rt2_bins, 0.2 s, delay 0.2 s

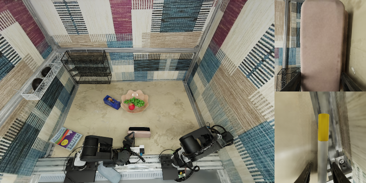R 95 -540 18, 19 -24 -95, -23 -95 20, 37. L 158 -25 54, 89 -42 -17, -19 -1 -98, 68. Camera -123 -60 895, 64 0 -77, -2 -100 -1

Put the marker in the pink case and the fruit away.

0 128 128 128 128 129 126 171 128 128 128 128 128 128 84
